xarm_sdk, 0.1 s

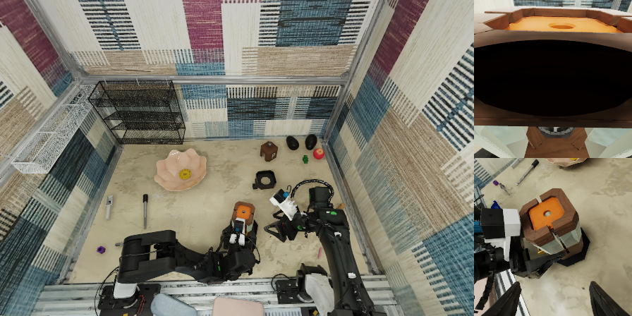R 181 -194 167, 28 74 -61, 76 -56 -33, 70. L 209 -92 69, 93 -25 -25, -25 -97 1, 76. Camera -132 -73 893, 64 -1 -77, -3 -100 -1
right.set_servo_cartesian([181.4, -193.8, 166.8, -151.7, -46.0, 32.4])
right.set_gripper_position(640)
left.set_servo_cartesian([208.7, -91.7, 69.0, 177.0, -75.3, -11.7])
left.set_gripper_position(699)

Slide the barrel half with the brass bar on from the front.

right.set_servo_cartesian([181.4, -193.6, 167.0, -151.8, -46.0, 32.5])
left.set_servo_cartesian([208.9, -91.7, 69.0, 177.0, -75.2, -11.6])
left.set_gripper_position(618)
